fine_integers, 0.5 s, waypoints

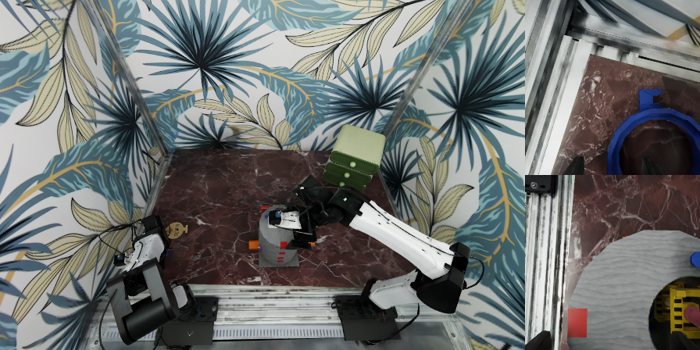R 178 -27 234, 0 49 -87, 100 3 2, 83. L 137 467 38, -12 48 -87, 97 26 0, 40. Camera -99 68 890, 61 -2 -79, -1 -100 2
17799,-2707,23371,-19020,-19675,-5168,8268,13650,46664,3813,-16414,-21403,-4428,3957

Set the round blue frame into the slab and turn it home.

17633,-3535,24640,-18954,-19693,-5152,8380,13311,46816,2733,-16625,-21285,-4356,3976
